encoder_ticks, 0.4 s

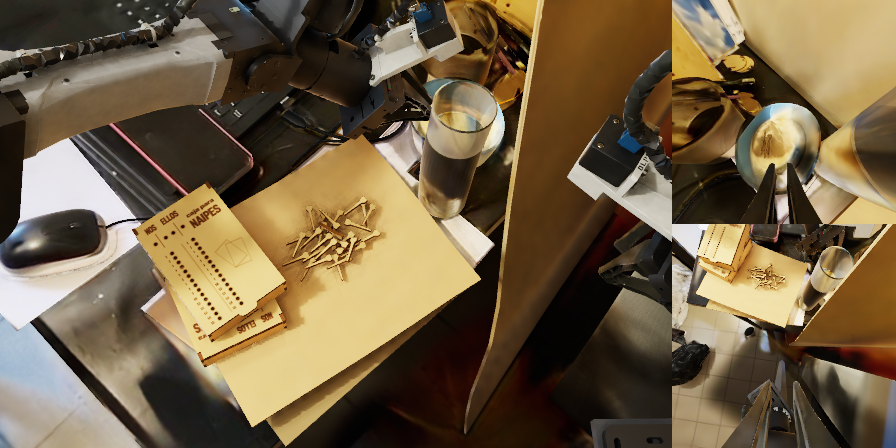R joints 46 46 61 -76 -4 -8, 114 -264 220, 29 40 -87, 82 -58 0, 24. L joints -50 145 120 -19 28 20, 352 -143 70, 4 -79 -61, -99 -10 6, 13. Camera -106 -52 748, 43 0 -90, 0 -100 0
2568,2570,2742,1189,1999,1961,24,1479,3694,3409,1837,2372,2276,13

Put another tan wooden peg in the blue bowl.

2568,2570,2742,1189,1999,1961,24,1500,3495,3204,1840,2281,2162,12
